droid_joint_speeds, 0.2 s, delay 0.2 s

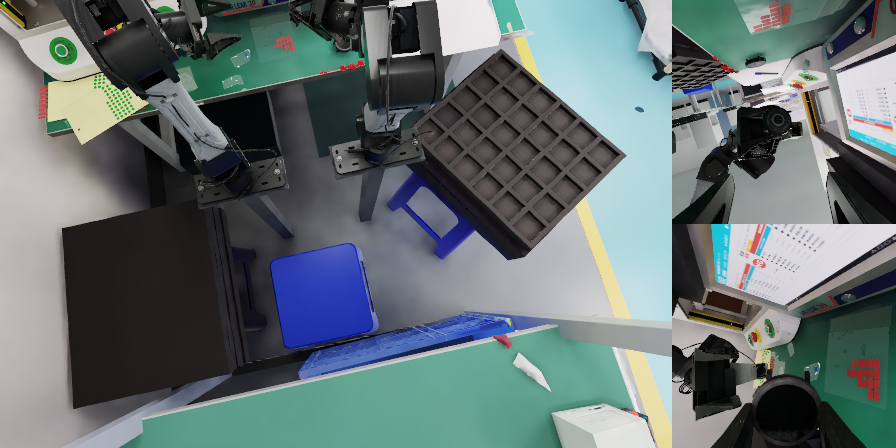R joints -7 73 19 26 -58 43, 294 -51 130, 56 79 -25, 18 -41 -89, 45. L joints 19 101 63 -74 70 -51, 289 92 151, 19 -93 -31, 96 11 26, 66. Camera -314 -27 799, 21 -1 -98, -21 -98 -4

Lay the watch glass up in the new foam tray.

[-0.37, -0.12, 0.06, -0.62, 0.16, -0.34, 0.62, 0.04, 0.00, 0.01, -0.48, -0.11, 0.44, 0.29]
